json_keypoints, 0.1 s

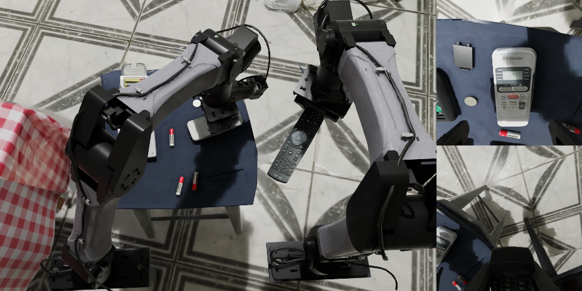R 285 -234 137, 6 -5 -100, -56 -83 0, 42. L 327 -24 53, 6 6 -100, -95 -32 -7, 86. Camera -43 -28 814, 36 0 -93, -4 -100 -1
{"right": {"points": [277.8, -228.4, 256.9, 302.6, -208.4, 137.2, 268.3, -259.7, 137.4]}, "left": {"points": [320.6, -31.1, 172.9, 277.2, -41.1, 49.5, 377.5, -7.3, 57.1]}}

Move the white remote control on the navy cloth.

{"right": {"points": [278.2, -228.5, 257.2, 297.6, -216.6, 137.5, 274.1, -251.5, 137.6]}, "left": {"points": [320.2, -30.1, 165.8, 276.5, -40.8, 42.6, 376.8, -6.8, 49.8]}}
